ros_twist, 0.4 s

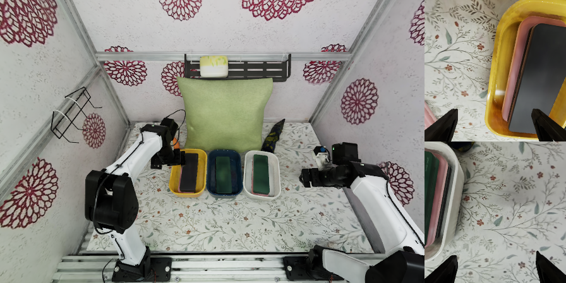R 281 -346 152, 41 1 -91, 1 -100 -1, 85. L 362 234 125, 11 0 -99, 10 -99 1, 86. Camera -57 58 793, 64 0 -77, -1 -100 0

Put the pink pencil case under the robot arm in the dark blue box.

right_twist: {linear: {x: 0.000, y: 0.000, z: 0.000}, angular: {x: 0.00, y: 0.00, z: 0.00}}
right_gripper: {position: 0.086}
left_twist: {linear: {x: -0.144, y: 0.245, z: 0.003}, angular: {x: 0.06, y: -0.31, z: 0.38}}
left_gripper: {position: 0.086}
